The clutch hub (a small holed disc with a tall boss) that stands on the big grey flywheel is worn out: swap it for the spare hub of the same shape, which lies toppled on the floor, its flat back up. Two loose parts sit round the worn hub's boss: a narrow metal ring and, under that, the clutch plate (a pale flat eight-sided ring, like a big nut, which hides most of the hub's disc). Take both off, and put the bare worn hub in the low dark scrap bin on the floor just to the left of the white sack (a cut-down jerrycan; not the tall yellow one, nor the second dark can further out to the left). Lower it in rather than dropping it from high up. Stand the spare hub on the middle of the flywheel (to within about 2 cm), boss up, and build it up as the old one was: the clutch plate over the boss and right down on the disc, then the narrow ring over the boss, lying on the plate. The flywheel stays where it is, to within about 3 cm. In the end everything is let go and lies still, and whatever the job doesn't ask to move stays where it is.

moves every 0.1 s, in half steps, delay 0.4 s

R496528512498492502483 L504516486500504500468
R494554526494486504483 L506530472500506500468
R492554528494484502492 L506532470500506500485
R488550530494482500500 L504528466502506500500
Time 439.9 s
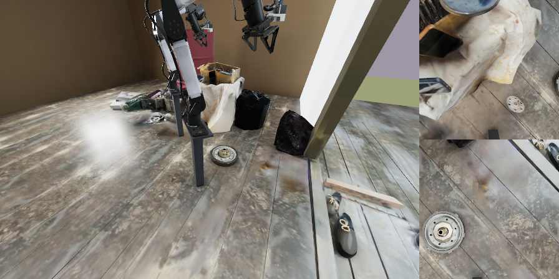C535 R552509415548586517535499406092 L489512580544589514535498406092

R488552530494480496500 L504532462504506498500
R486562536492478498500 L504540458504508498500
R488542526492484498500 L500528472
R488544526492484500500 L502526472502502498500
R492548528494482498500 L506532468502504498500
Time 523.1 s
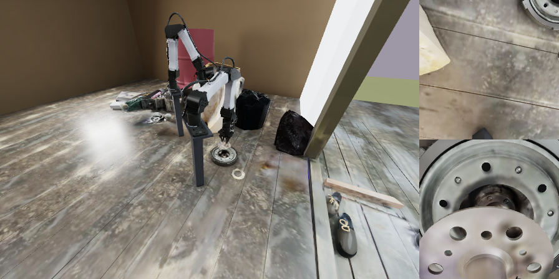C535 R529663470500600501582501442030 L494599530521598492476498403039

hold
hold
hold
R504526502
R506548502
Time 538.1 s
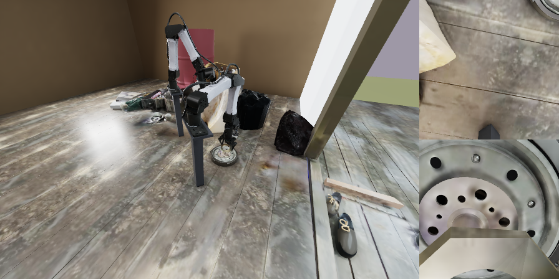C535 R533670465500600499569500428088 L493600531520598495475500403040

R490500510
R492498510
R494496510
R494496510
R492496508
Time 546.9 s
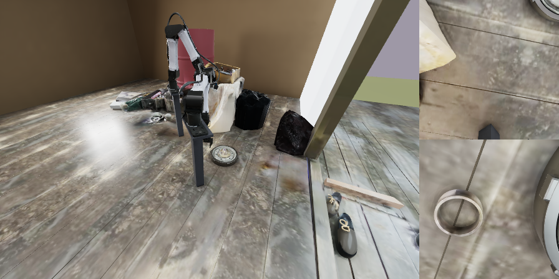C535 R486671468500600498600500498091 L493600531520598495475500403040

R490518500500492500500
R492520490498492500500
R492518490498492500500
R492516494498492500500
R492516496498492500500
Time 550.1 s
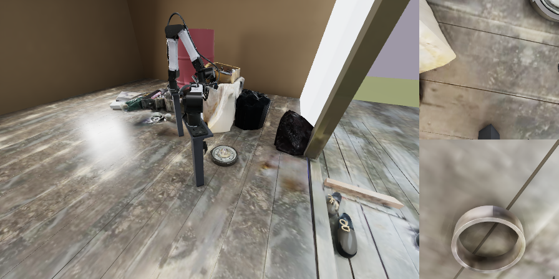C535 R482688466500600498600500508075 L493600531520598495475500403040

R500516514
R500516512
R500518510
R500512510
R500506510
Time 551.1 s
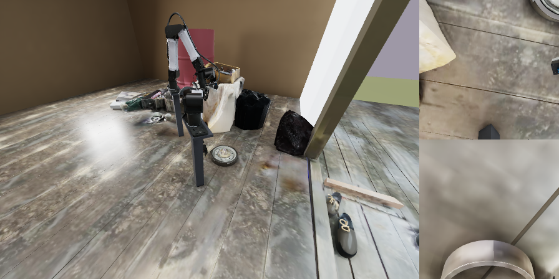C535 R482695466500600499600500508075 L493600531520598495475500403040

R500500504
hold
hold
hold
R500500500500500500460
R500498500500500500460
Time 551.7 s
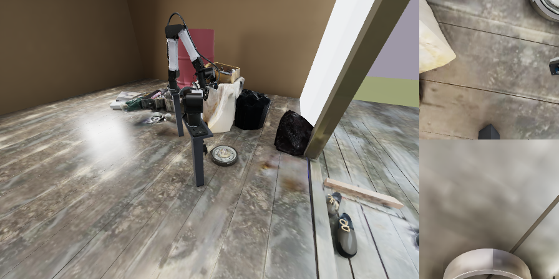C535 R482695468500600500600500508075 L493600531520598495475500403040

R500498500500500500460
R500500500500500500460
R500500500500500500460
R500482512
R500466526
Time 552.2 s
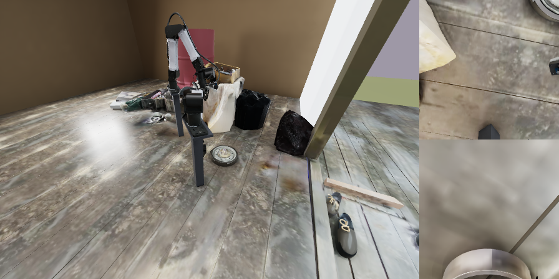C535 R482695468501600500600500508055 L493600531520598495475500403040

R510440524502508502490
R518414532506514502490
R524402536510518502490
R530402534510522502490
R534404528510524502490
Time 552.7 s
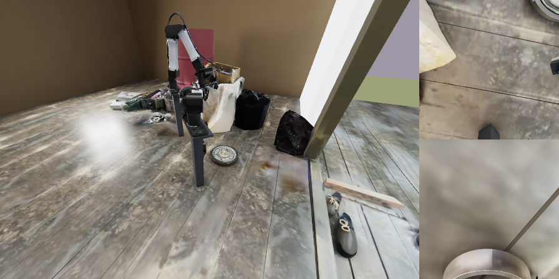C535 R482693465501600496600500508055 L493600531520598495475500403040

R536404524510526504490
R528426526510520504490
R540436530510528504490
R554442525508538506490
R546452525508532506490
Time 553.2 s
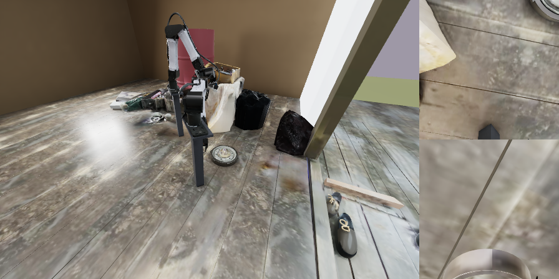C535 R487675464500600495600500496055 L493600531520598495475500403040

R552460527508538506490
R556466523508542508490
R566464523508548508490
R578460525508554508490
R580460531510554506490
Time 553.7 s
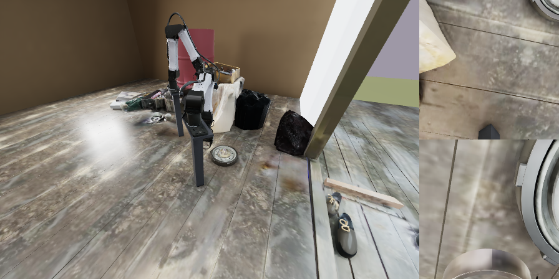C535 R496668465498600497597501476055 L493600531520598495475500403040

R584462539512552506490
R592476543512544504490
R592490543512534502490
R586498541512524500490
R568504527510518500490
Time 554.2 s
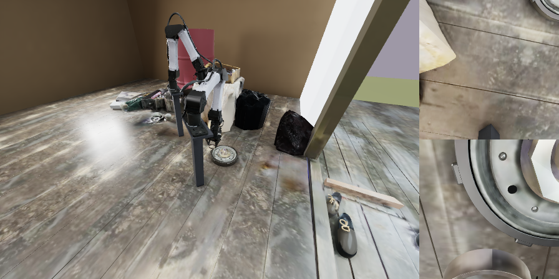C535 R508664462492600496584504445055 L493600531520598495475500403040

R536506508506512502490
R520516496502506504490
R514524496500504506490
R518524500502504504490
R520520502
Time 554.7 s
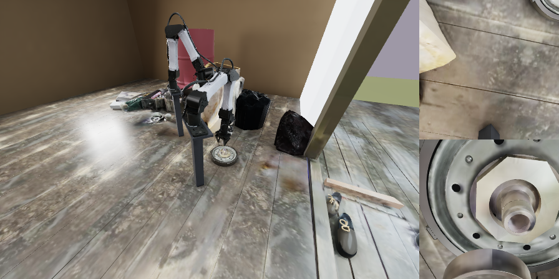C535 R525664468493600502572507431055 L493600531520598495475500403040

R516516502
R514516502502502504490
R514514500
R514514500
R514512502
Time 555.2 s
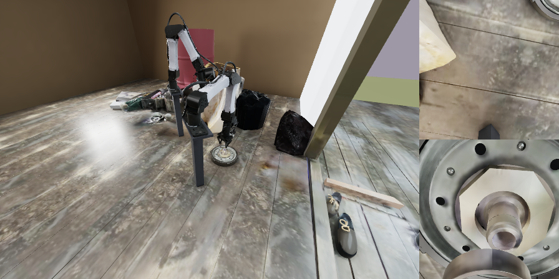C535 R527668468492600502570507429055 L493600531520598495475500403040

R508508502
R506504500
R504502500
R504502500
R504502500
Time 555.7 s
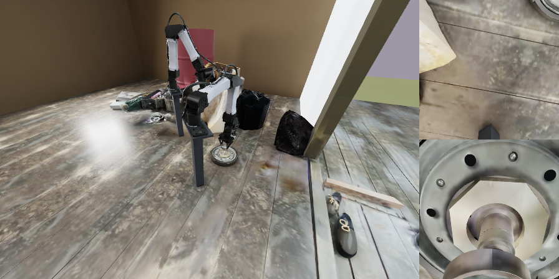C535 R529671468491600501570507429055 L493600531520598495475500403040

R502502500
hold
hold
hold
hold
hold
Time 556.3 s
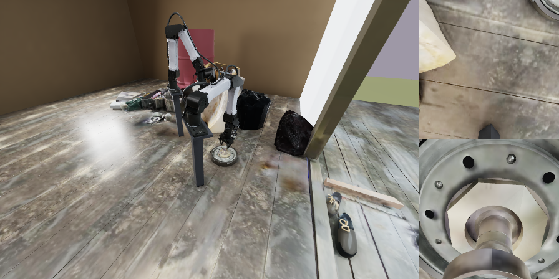C535 R529671468490600502570508429055 L493600531520598495475500403040

hold
R502514500
R504526498502502498490
R502522496
R500512496
R504500504
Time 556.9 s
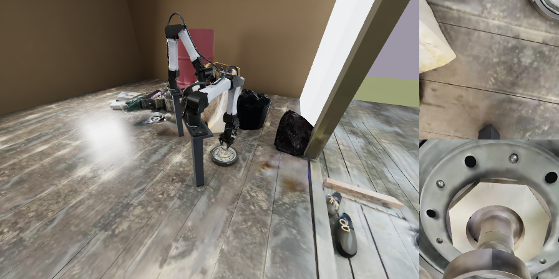C535 R530671468490599503570509429055 L493600531520598495475500403040

R506498508
R506498508
R506498508
R504510506
R502522504
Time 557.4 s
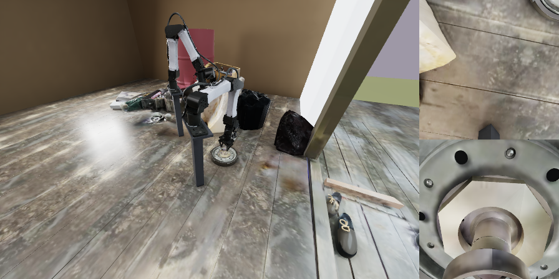C535 R529674467489599502569509428055 L493600531520598495475500403040

R500522500
R496524496
R498522498
R502522502
R498516500
